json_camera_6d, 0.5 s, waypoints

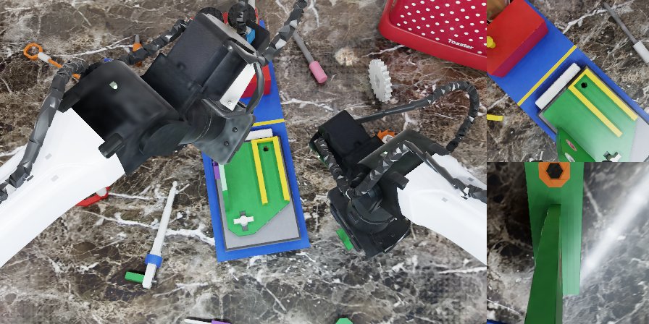R 165 98 807, 3 37 93, 50 80 -34, 23. L -19 -55 698, 31 -6 95, 80 56 -22, 33. Camera 853, -1 -36 -93
{"right": {"position": [0.165, 0.098, 0.807], "rotation": [0.867, -0.471, 0.161, 0.497, 0.799, -0.339], "gripper": 0.023}, "left": {"position": [-0.019, -0.055, 0.698], "rotation": [0.521, -0.825, -0.221, 0.797, 0.562, -0.221], "gripper": 0.033}}

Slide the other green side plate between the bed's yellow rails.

{"right": {"position": [0.163, 0.098, 0.818], "rotation": [0.867, -0.469, 0.166, 0.498, 0.808, -0.315], "gripper": 0.023}, "left": {"position": [-0.019, -0.055, 0.698], "rotation": [0.521, -0.825, -0.221, 0.797, 0.562, -0.221], "gripper": 0.034}}
